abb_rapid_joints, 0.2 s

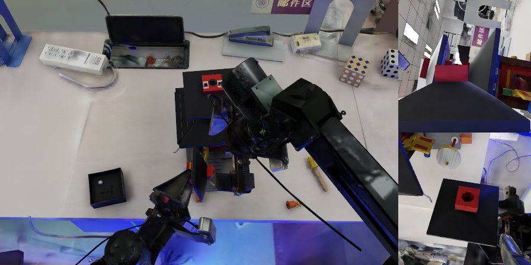R joints 40 102 116 -80 -15 129, 280 -23 269, 12 44 -89, -99 -1 -14, 84. L joints -59 82 20 66 -27 84, 266 25 199, 85 -53 4, -5 -16 -99, 32. Camera 0 -2 862, 48 1 -88, -1 -100 -1
T_ROB_R: MoveAbsJ [40.1,102.4,116.0,-80.4,-15.1,129.3], vmax, fine, tool0;
T_ROB_R: g_MoveTo 84.4;
T_ROB_L: MoveAbsJ [-58.6,81.7,20.4,65.9,-26.7,84.1], vmax, fine, tool0;
T_ROB_L: g_MoveTo 31.8;

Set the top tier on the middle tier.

T_ROB_R: MoveAbsJ [40.3,103.4,117.2,-83.4,-14.7,131.7], vmax, fine, tool0;
T_ROB_L: MoveAbsJ [-59.0,84.5,21.9,68.6,-26.0,86.1], vmax, fine, tool0;
T_ROB_L: g_MoveTo 21.0;
